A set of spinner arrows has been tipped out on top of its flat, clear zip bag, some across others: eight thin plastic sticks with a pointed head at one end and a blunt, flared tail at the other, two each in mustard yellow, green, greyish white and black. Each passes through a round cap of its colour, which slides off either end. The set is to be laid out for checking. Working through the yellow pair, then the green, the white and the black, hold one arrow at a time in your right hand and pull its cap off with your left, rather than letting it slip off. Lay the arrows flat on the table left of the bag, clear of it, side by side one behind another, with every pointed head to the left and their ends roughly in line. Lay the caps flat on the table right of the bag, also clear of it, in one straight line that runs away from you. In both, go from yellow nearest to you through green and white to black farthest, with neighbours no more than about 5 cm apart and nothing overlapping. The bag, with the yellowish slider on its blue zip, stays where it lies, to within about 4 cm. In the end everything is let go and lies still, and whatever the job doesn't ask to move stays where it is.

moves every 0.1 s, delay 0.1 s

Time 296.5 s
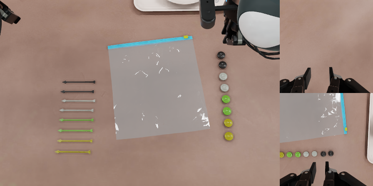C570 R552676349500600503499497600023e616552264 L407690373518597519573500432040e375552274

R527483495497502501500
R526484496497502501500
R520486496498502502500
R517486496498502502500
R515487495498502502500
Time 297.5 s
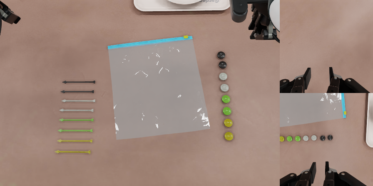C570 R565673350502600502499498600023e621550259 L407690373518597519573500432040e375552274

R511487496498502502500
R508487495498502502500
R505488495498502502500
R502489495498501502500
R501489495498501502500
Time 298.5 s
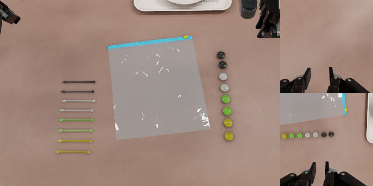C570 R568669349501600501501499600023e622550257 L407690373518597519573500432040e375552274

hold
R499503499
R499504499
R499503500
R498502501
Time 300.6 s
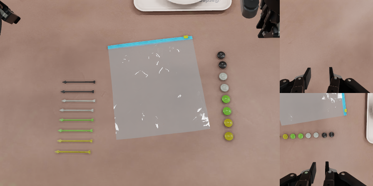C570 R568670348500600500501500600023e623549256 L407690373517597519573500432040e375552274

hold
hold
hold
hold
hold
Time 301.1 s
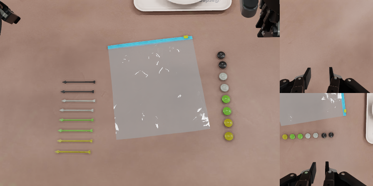C570 R567669349500600501501499600023e623550256 L407690373517597519573500432040e375552274

done
